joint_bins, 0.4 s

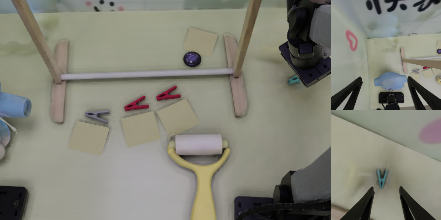R joints 0 93 55 -40 22 59, 309 -375 64, 19 -38 -91, -88 -47 1, 53. L joints 12 76 99 -84 6 11, 274 351 322, 49 0 -87, -1 -100 -1, 93. Camera -100 -87 703, 43 3 -90, 5 -100 -1

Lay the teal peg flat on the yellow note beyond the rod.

126 138 130 132 126 131 140 128 128 128 128 128 128 255
